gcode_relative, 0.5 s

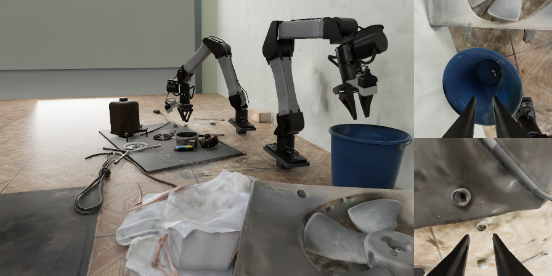R 258 -458 35, 0 0 -100, 14 -99 0, 41. L -93 500 235, -13 33 -94, 94 -26 -22, 29. Camera 506 1255 410, -20 -94 -27, -98 21 0

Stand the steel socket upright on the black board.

T1 G91 G1 X-0.1 Y-0.7 Z-14.5 A0.1 B-0.1 C0.8 S42.4
T2 G91 G1 X0.0 Y0.0 Z0.0 A0.0 B0.0 C0.0 S30.2
